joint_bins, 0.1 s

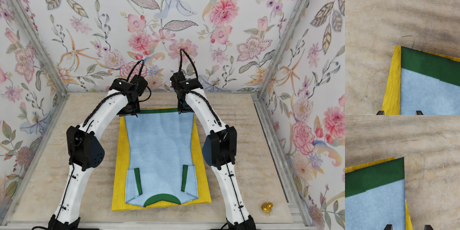R joints 23 141 146 -78 24 26, 516 -159 144, 41 -26 -88, -16 -96 22, 27. L joints -24 139 143 -80 -26 -36, 495 155 143, 37 31 -87, 29 -93 -21, 27. Camera -133 -64 877, 64 0 -77, 0 -100 0

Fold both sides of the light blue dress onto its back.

128 127 126 129 128 128 72 128 129 129 128 128 128 73
